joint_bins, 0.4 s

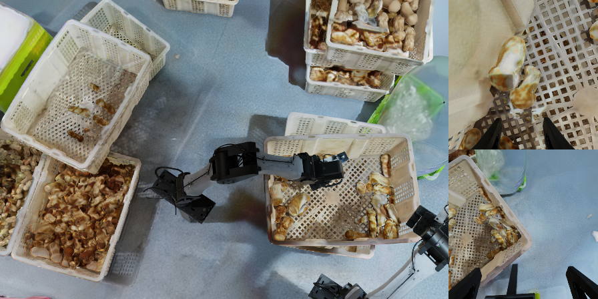R joints -13 77 98 -84 -5 -11, 279 -362 679, 46 -2 -89, -3 -100 1, 94. L joints -51 118 80 -31 -15 -18, 319 -22 399, 41 -11 -90, -48 -87 -12, 46. Camera -241 -17 2209, 24 16 -96, 56 -83 0

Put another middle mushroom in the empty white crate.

128 128 128 128 128 128 255 128 130 127 132 128 127 138
